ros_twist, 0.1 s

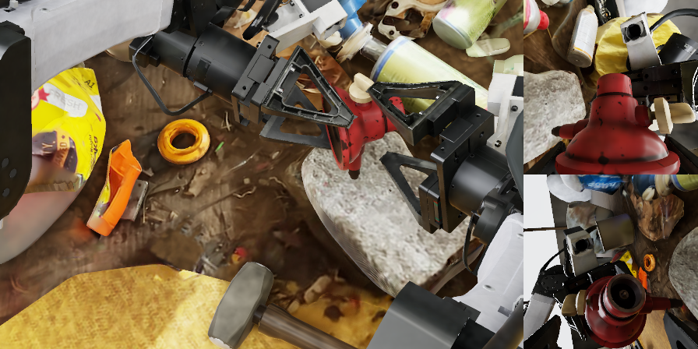R 404 -74 198, 35 91 -23, -10 -20 -97, 92. L 396 -22 185, -8 -97 -24, -25 -22 94, 85. Camera 55 -174 781, 40 28 -87, 41 -90 -10

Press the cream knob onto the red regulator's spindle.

right_twist: {linear: {x: -0.003, y: 0.000, z: -0.002}, angular: {x: -0.01, y: 0.06, z: 0.02}}
right_gripper: {position: 0.091}
left_twist: {linear: {x: 0.000, y: -0.002, z: -0.004}, angular: {x: 0.00, y: 0.00, z: 0.00}}
left_gripper: {position: 0.043}
